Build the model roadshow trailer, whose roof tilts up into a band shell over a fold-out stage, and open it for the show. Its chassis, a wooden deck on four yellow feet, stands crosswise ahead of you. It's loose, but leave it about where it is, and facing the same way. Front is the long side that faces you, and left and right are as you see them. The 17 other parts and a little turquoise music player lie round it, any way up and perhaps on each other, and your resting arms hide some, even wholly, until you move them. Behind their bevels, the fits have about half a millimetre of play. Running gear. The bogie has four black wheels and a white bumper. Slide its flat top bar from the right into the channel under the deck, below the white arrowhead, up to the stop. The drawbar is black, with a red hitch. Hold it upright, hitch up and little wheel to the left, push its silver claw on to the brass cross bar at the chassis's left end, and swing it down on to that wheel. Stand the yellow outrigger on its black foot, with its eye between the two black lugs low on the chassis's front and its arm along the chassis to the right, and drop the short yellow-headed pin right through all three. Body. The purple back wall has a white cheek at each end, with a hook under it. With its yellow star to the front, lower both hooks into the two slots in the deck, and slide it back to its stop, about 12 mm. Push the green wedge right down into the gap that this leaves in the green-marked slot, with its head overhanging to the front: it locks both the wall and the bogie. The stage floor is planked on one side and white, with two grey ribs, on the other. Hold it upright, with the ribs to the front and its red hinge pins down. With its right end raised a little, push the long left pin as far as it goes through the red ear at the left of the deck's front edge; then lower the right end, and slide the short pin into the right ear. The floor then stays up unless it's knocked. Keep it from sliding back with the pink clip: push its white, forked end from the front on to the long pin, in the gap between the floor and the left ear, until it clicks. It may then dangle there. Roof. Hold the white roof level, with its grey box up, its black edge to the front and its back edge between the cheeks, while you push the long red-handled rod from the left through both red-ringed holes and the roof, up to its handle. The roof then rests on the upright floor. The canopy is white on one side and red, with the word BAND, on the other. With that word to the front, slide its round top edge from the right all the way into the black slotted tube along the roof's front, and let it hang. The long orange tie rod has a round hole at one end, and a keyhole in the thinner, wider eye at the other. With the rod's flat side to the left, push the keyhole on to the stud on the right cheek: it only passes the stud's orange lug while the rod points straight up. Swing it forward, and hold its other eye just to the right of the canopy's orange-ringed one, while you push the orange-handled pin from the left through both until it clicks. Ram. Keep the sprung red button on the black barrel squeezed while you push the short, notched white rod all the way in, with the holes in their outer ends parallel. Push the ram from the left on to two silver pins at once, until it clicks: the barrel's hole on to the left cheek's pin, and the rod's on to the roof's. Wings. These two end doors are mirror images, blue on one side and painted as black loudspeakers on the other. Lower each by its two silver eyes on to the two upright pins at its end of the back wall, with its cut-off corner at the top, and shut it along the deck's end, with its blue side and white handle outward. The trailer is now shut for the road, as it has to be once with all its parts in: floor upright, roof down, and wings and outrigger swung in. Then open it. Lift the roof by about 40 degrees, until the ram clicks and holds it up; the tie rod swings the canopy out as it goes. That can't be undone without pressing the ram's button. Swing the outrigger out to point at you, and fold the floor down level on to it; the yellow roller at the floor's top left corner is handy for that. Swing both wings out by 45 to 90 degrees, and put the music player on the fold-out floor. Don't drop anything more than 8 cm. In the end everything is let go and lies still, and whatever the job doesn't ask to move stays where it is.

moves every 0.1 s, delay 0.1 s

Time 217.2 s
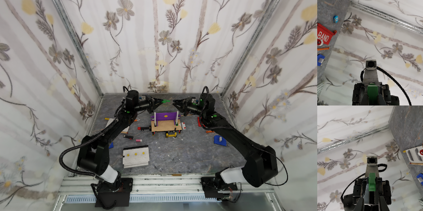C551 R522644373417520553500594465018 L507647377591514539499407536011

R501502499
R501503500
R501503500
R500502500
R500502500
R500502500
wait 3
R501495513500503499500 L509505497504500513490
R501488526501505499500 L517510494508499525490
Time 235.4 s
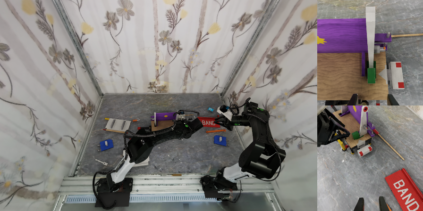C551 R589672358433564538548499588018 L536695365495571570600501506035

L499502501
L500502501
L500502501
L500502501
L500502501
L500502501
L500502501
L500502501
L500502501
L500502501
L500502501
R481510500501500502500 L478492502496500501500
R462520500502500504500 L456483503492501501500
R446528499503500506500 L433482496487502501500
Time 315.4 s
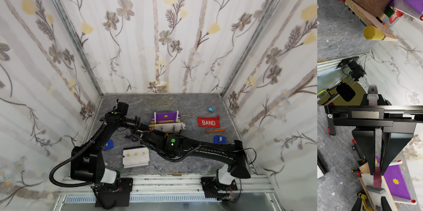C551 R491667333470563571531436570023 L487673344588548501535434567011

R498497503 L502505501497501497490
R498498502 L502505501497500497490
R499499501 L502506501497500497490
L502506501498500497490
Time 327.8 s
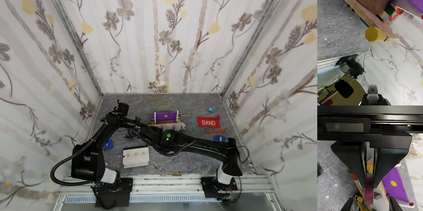C551 R489668339475565571530435570041 L487674344589545500533435568011

L499502501
hold
R500500502
R500500503501500501500
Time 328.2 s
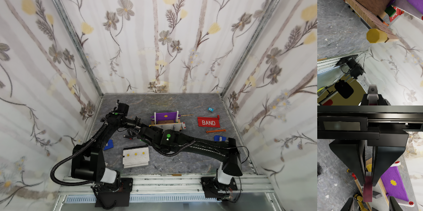C551 R489668339475565572531435570041 L487674344589546500533435568011

R499502504501500502500
R498504505501499503500
R498507505502498504500
R498508505502498504500
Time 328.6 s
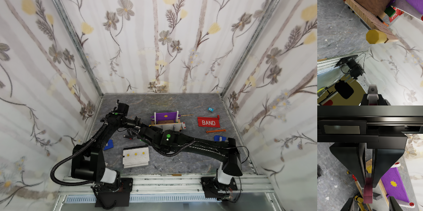C551 R489669339474565572532435569041 L487674344589546500533435568011

R498504504502497504500
R497496505502497506500
R498493504502498505500
R500492503501498505500
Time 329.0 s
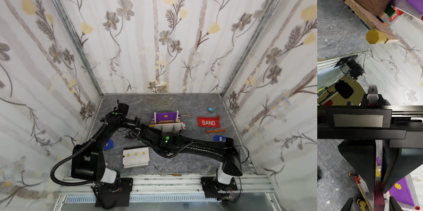C551 R488673340473563573532435569041 L487674344589546500533435568011

R501491502501498504500
R502492502500498503500
R503492501500498503500
R503492501500498503500
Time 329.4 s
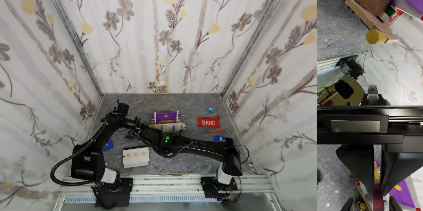C551 R487673340473563573533435569041 L487674344589546500533435568011

R503492501500498503500
R503492501500498503500
R502492501500498503500
R502492501500498503500
R502493501
R501495500
R501497500
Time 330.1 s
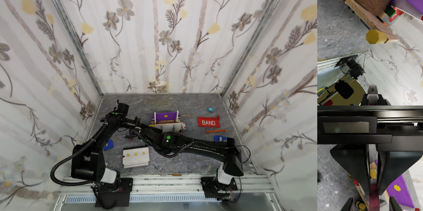C551 R488672340471563573533435569041 L487674344589546500533435568011

R502497500
R502496500
R502496500
R501496500
R501496500
R501496500
R501496500
R501496500
R502496500
R501497500
hold
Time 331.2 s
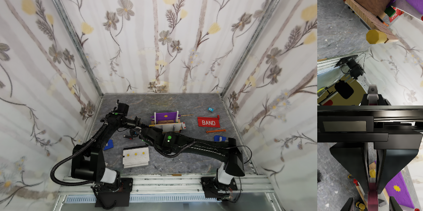C551 R488671340470562572533436569041 L487674344589546500533435568011

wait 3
R500502501
R499502502
R499502502
hold
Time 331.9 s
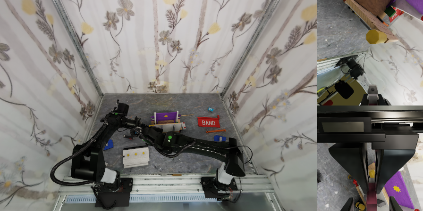C551 R488671341470562572533436569041 L487674344589546500533435568011

hold
hold
hold
R500502500
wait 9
R500501500500499499472
R500501500500499499472
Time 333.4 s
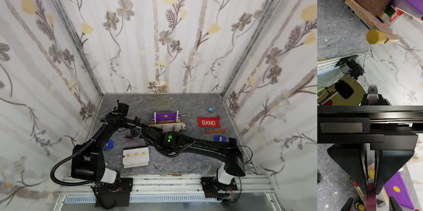C551 R488671341469562572533436569028 L487674344589546500533435568011

R500501500500500500472
R499501500500500500486
R499501500500500500489
R499501500500500500489
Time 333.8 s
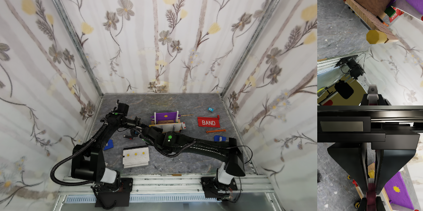C551 R488671341469562572533436569012 L487674344589546500533435568011

R499501500500500500489
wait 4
L500499500500500500514
L500499500500500500511
L496498500499500500509
L492496500
L488493501
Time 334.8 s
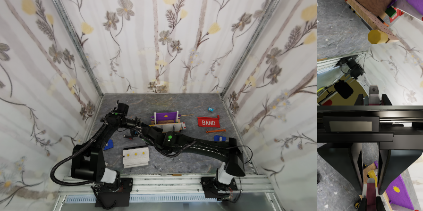C551 R488671341469562572533436569012 L486675344589546500533436570022

L487489501
L488489501
L491491500
L494494500
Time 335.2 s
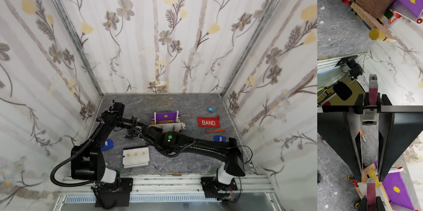C551 R488671341469562572533436569012 L481672344588547502533436569022

L495494500500503499500
L495493501
L494493501
L495494501
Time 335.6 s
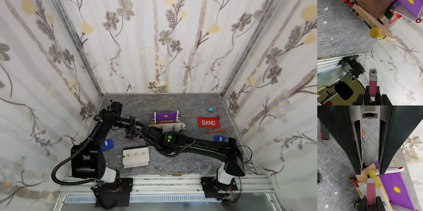C551 R488672341469562572533436569012 L479671344588548502534436569022

L497496501
L500496501500502498500
L501497502
L502496503
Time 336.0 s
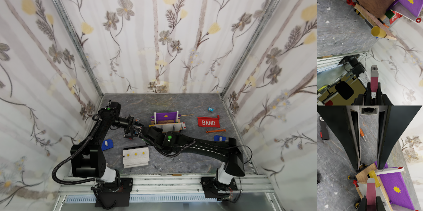C551 R488672341469562572533436569011 L478670344588548501534436569022

L502496504
L502496504
L502496504
L502497504
L502497503
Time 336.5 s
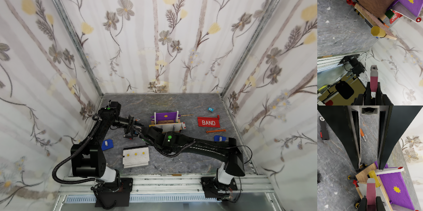C551 R488672341469562572533436569011 L478670344588548501534436569022

L501498501
L501498500
L501498500
R504511497499510510490 L498501498507503501500
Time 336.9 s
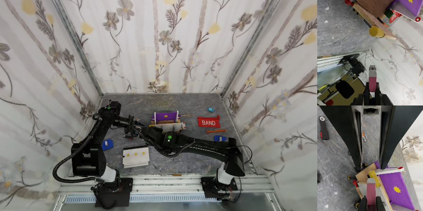C551 R488672341469562572533436569011 L478670344588547500534436568022

R508522494498520519490 L496504495514506504500
R513532494497529528490 L492508491526510509500
R511528494498535536490 L488513486535513514500
R510523499500539542490 L485516484541515517500
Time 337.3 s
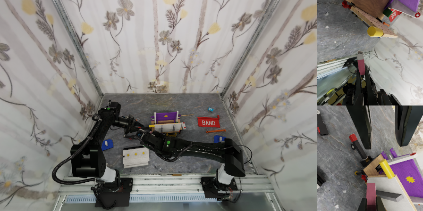C551 R492684338476561575554444563011 L477671342586551502542427554022

R509522502500541544490 L483517486544516519500
R511529504500542544490 L482519488545516520500
R512533505499542543490 L482520490546516521500
R512533513500537538490 L482519491547517521500
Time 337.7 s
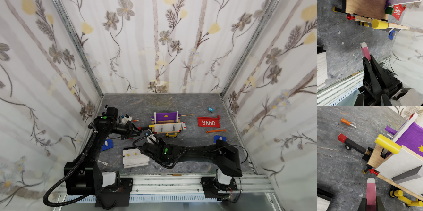C551 R494693338483556581586468540011 L473674336580559511557420520022

R510531521501532534490 L482518494547517521500
R507520522502522524490 L481518495548517521500
R505510522502515516490 L481517496548517521500
R503499514503509510490 L482516496548517521500
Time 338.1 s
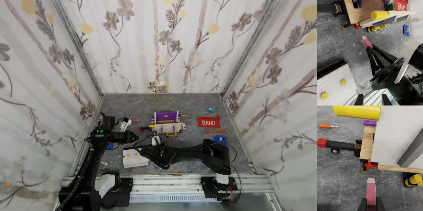C551 R496705343492554584599495513011 L468680329571564528570434472022

R501496507503505506490 L483514496548517521500
R501496503502503503490 L483513496548517521500
R502497503502503502490 L483512495548517521500
R503498502502503501490 L486510497542516520500
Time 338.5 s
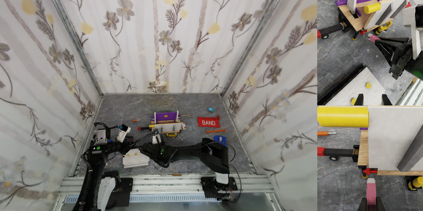C551 R495704344491553584599499511011 L464685326566561544573462443022

R503498502502503501490 L491507496537516517500
R503498502502503501490 L497502499526513511500
R504498502502502500490 L500500501517509507500
R503498502 L502498502510507504500
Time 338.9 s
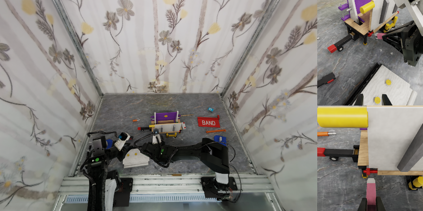C551 R495704344491553584599500511011 L460687324562555555569495428022

R503498502 L502498503507505502500
R504498502 L501498503505503501500
R504498502 L501499503504502501500
R504499502 L501499503504502500500
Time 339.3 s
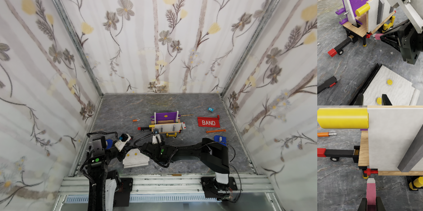C551 R495704344491553584599501511011 L460687324563555555567498426022

R504499502 L501499503504501500500
R504499502 L501499503503501500500
R504499502 L501499503503501500500
R505499502 L501499503503501500500
R504499502 L500500503503501500500
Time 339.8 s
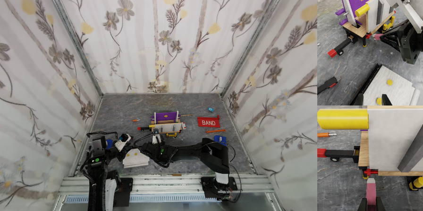C551 R495704344491553584599501511011 L460687324563554555566499425022

R504500501 L500499503503501500500
R503500501 L501499503503501500500
R503500501 L501500503503501500500
R503500501 L501500503503501500500
R503500501 L500500503
R503500501 L500500503
R503500501 L501500503
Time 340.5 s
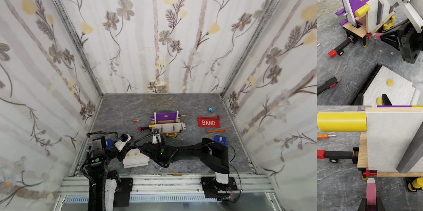C551 R496704345491552585600500510011 L460687324563554555566499425022

R503501501 L501500503
R502501500 L501500503
L500500503
L500500503
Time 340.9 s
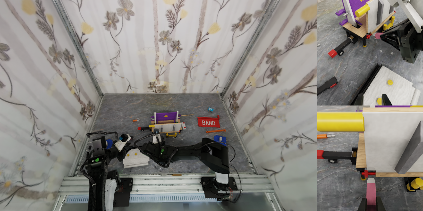C551 R496704345492552585600500510011 L460687324563554555566499425022

L501500502
hold
R501501501
R501501501
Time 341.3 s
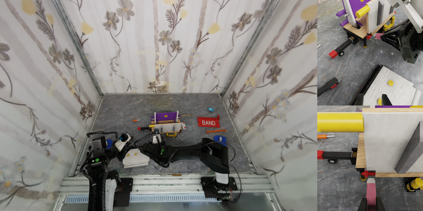C551 R496704345492552585600500509011 L460687324563554556566500425022

R500502503
R500504505501500501490
R500504505
R499504505
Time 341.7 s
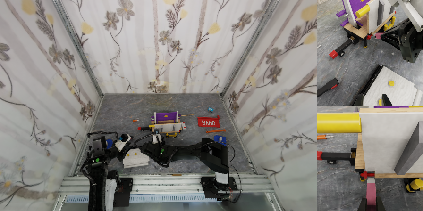C551 R497705346493551586600501508011 L460687324563553556566501425022

R498501503
R497500502
R498500501
R498500501
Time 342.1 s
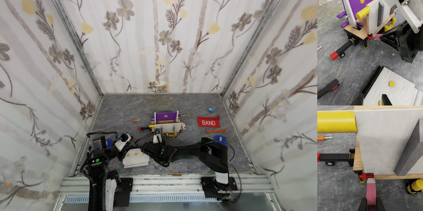C551 R497705346492551586600502508011 L460687325563553557566501425022

hold
hold
hold
hold
R498501501
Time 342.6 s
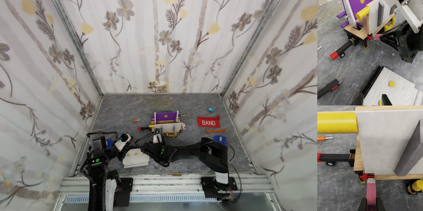C551 R496705347492551586600501508011 L460687325563553557566501425022

R499501501
R499501502
R498501502
R498501502
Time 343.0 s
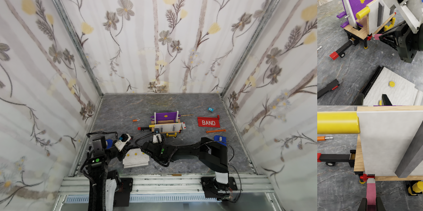C551 R496705347492550586600501509011 L460687325563553557566501425022

R498501501
R498499500
R498499500
R498499500
R498499500
R498499500
R498499500
R498499499
R498499499
R498499499
R498499499
R498499499
R498499499
R498499499
R498499500
R498499500
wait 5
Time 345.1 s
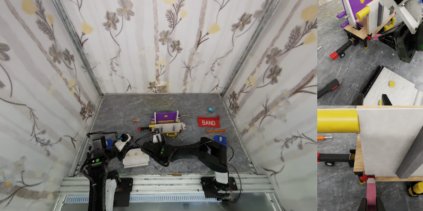C551 R496705347492551586600501509011 L460687324563553556566501425022

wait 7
R500501501
R500501502
R500502503
R500502504
R499503505
R499504505
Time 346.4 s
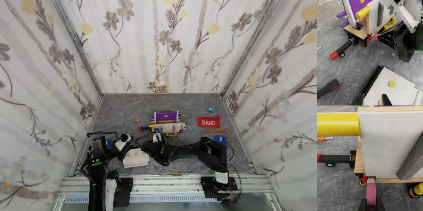C551 R496705348492551586600501509011 L460687324563553556566501425022

R499505505
R499505506
R499505506
R499505506
